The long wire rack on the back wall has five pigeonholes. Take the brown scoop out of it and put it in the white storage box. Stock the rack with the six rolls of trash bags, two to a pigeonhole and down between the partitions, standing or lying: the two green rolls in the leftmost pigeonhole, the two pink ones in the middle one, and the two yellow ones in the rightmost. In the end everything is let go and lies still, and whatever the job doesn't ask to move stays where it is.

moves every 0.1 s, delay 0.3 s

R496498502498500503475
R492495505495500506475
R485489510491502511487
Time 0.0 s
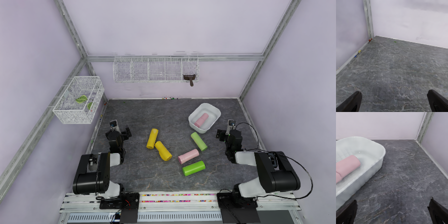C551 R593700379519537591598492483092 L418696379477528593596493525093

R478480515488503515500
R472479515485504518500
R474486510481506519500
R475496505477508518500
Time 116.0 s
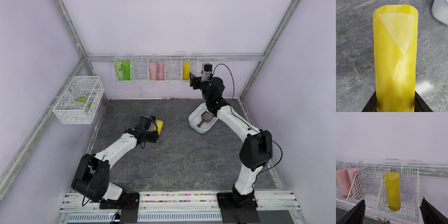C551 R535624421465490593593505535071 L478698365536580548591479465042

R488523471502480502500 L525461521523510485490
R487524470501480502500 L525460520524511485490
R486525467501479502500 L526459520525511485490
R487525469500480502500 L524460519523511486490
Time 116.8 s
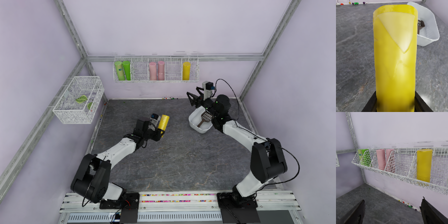C551 R530638402436490577576508564071 L487691371558558557580472447042

R488527464499479500500 L524463516525512488490
R489526466499481500500 L522463515524511488490
R490526467499480500500 L523461514526513488490
R491527467498481500500 L525458514529514487490
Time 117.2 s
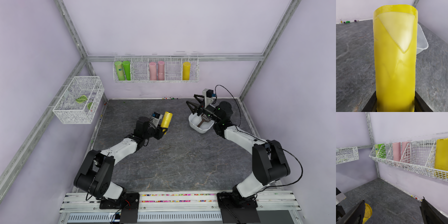C551 R528646391422491562561510578071 L493688375569543559572473436042

R493522475498485500500 L520461511525512489490
R494519480498488500500 L521459511527512490490
R494515484499490500500 L522455511530513489490
R496515489498493500500 L519458510526511491490
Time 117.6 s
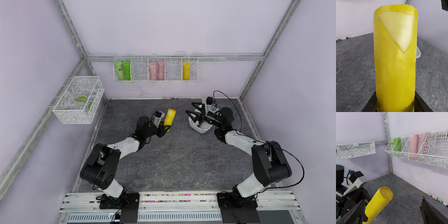C551 R526652383414491550549511587071 L498686378576531557564477427042

R497515493498495500500 L519456510527511491490
R498513497497497500500 L518452509528510491490
R499513499497498499500 L518452510529510490490
R499514501496499499500 L514459507523508492490
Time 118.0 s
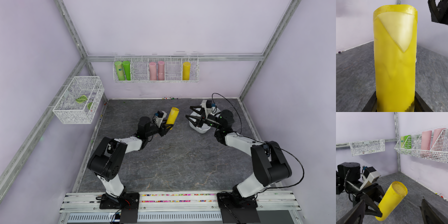C551 R524653378409490541540510591071 L503684380583518552555484418042

R500514501496500499500 L513462505521507493490
R500514502497500499500 L512463504520507494490
R500512502497500499500 L512464505521506494490
R499508503 L512467504520506494490
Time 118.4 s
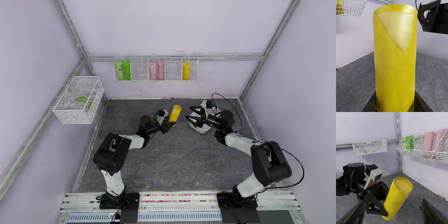C551 R524653377409490540539510592071 L506680382587508549549492413042

R499506502 L512469504520506494490
R499504502 L511469503519506495490
R499502501 L509470501516505495490
L507472499514504496490
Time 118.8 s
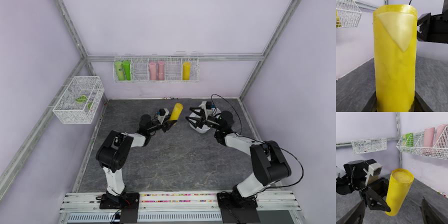C551 R524655377409491540539511591071 L508676384589501546546498411042

L505475499512503496490
L505477500511502497490
L505478501510502497490
L505479501510502497490
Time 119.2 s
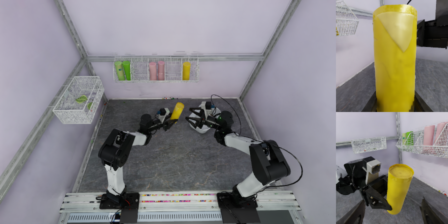C551 R524656378409492540539512591071 L509674384590496542543503410042

L504481500508501497490
L503489499506501498490
L502495499
L501498499
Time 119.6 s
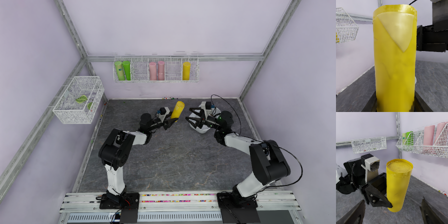C551 R524656378409492540539512591071 L510670385591492541542508410042

hold
hold
hold
hold
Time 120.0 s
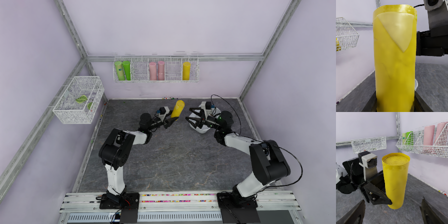C551 R524656378409492540539512591071 L510668385591490540541511410042

R490493508501500499500
R480486515502500498500
R469482521502501498500
R462482520
R472491514
R481497512
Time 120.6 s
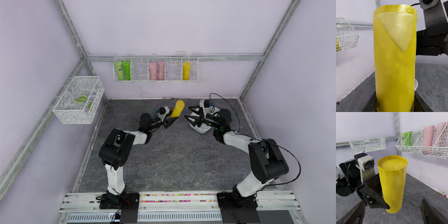C551 R521654381409492540539511591071 L510668385591489540541511410042

R488499510
R491496508
R493495504
R497495501
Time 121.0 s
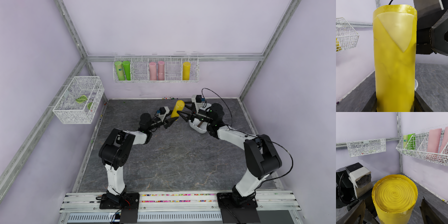C551 R512651385408493540539511592071 L510668385591489540541511410042

R498495501
R498495500502500499460
R498495500502499500460
R498496500502499500460
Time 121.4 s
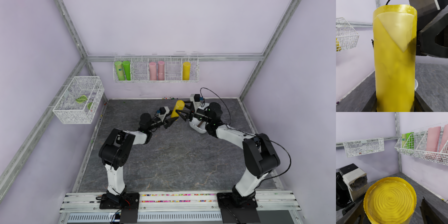C551 R511652386409494541540512591071 L510668385591490540541511410042

R500496501501500500460
R500496500501500501460
R500496500501500501460
R500496500 L500500500500500500526
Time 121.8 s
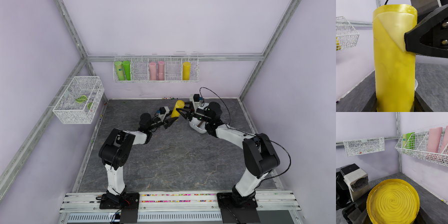C551 R510651386409494540539510591043 L510669385591490541541510410042

R500496500 L500500500500500500526
R500496500 L500500500500500500524
R500496499
R500497499
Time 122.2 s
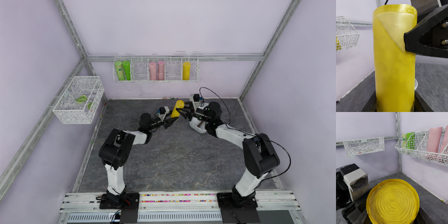C551 R510651386409495540540510591043 L510669385591490540541510409066

R500497499
R509493503 L495501498
R517489507 L490502496
R520485512501505500490 L477503489
R522482516501509500490 L465504484
R519484515500511500490 L461499484500499499500
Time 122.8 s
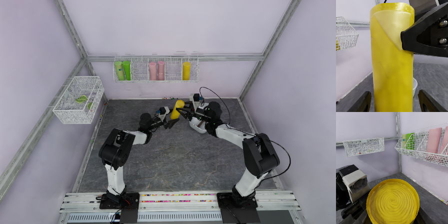C551 R510651387409494540539510591043 L510669385591490540541511409067

R518480517500516500490 L460492485500494499500
R519474519501520500490 L460489486498490500500
R517474515502518500490 L468491489497491500500
R518471517503520499490 L466492494495488501500
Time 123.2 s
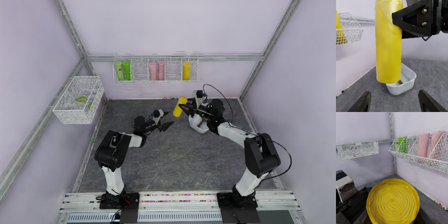C551 R515648392412494548547511588043 L499672381590492543544509411067

R520471520503523499490 L462499498491484502500
R520470523503526498490 L454504498487479503500
R520468522503527498490 L451503499487477503500
R521466522502528497490 L450505500487476503500
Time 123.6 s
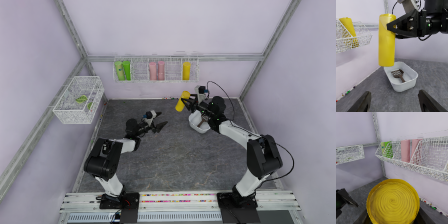C551 R520642399423494564563510577043 L489666377585492551552509415067

R523467523502529497490 L450511501485476504500
R525468523501530496490 L454515501484478504500
R525474524500530496490 L458516500484480504500
R524481526498530495490 L467518500486484503500
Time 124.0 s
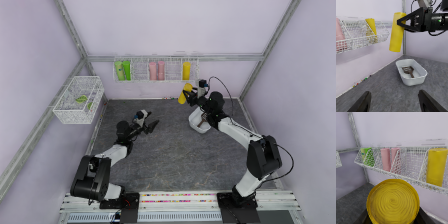C551 R523635406439493579578509562043 L477661375574495567567507426067

R523488529496529494490 L473520500487487502500
R517501522495522494490 L482520501489491502500
R516504519494520494490 L488518501492494501500
R515503516495518494490 L492514501494496501500
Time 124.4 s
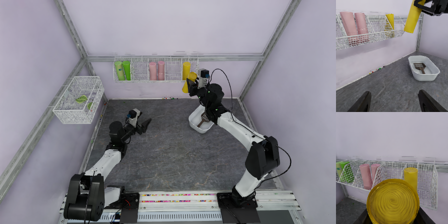C551 R529621414466490593593506535043 L465660375561503579579503439067

R513497516496517494490 L493511500496497501500
R510498510497513495490 L494510500497497501500
R509499508497511495490 L494508500497497500500
R508501507497510495490 L495507500498498500500
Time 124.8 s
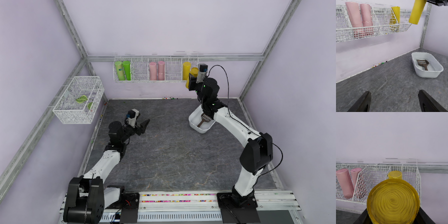C551 R532619419481493598598505519043 L464662375559507581581501441067

R506500508497509496490 L496504500
R505501507497508496490 L498502500
R505501507497508496490
R505501506497507496490
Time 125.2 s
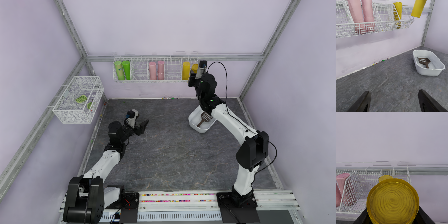C551 R535616422493494600600503507043 L462665375557510582582500443067

R504501506497507496490
R503503504497505496490
R501505502497503496490
R500507501497501496490
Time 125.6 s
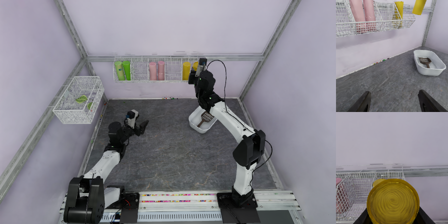C551 R536615424500494600600502500043 L462665375557510582582500443067

R499506501497500496490
R498505501498500497490
R498504501498500497490
R498504501
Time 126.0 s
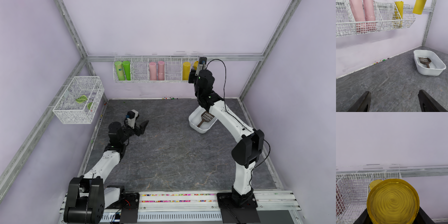C551 R537615425503495600600501497043 L462665375557510582582500443067

R498503500
hold
hold
hold
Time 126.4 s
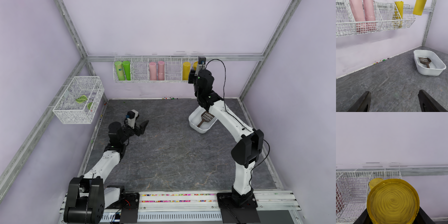C551 R537616425503497600600499497043 L462665375557510582582500443067

hold
hold
hold
hold
